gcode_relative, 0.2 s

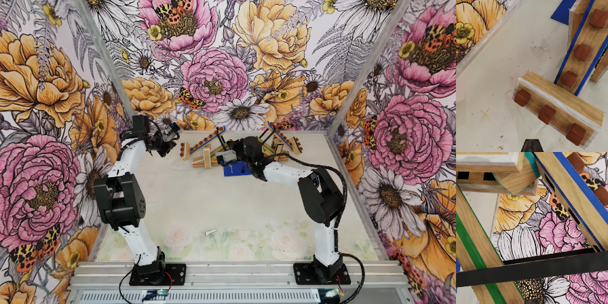R 502 38 180, 79 55 -26, 21 16 96, 0. L 485 292 188, 57 -45 -69, -75 -63 -21, 0. Camera -124 54 866, 64 -1 -77, -1 -100 1

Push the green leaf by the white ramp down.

T1 G91 G1 X0.8 Y-11.8 Z-14.6 A-0.5 B0.8 C-0.4 S0.0
